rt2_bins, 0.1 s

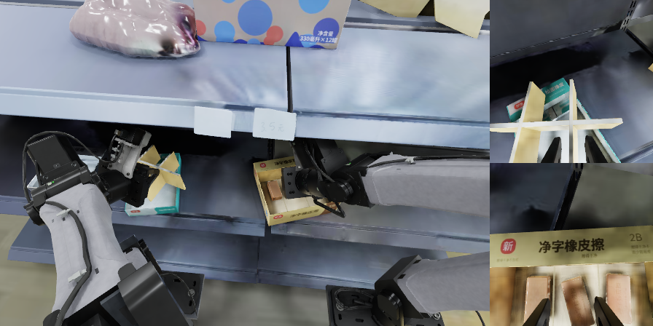R 261 -57 55, 58 20 -79, 28 -96 -4, 43. L 212 265 112, 79 -27 -55, -34 -94 -3, 24. Camera -125 41 574, 64 3 -77, 8 -100 2

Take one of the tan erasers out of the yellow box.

0 128 127 126 127 127 128 136 128 128 128 128 128 128 190
